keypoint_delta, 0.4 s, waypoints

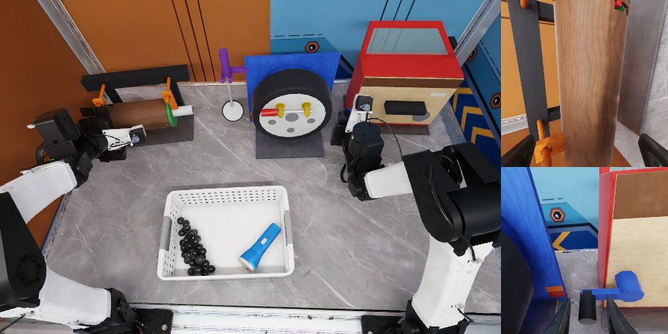R 232 623 518, 7 18 98, 100 6 -8, 36. L -389 577 477, 9 48 87, 5 87 -49, 98. Camera 720, -5 86 50, 100 6 0

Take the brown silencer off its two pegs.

R497494463505500499496500500 L512498501499507494500501502
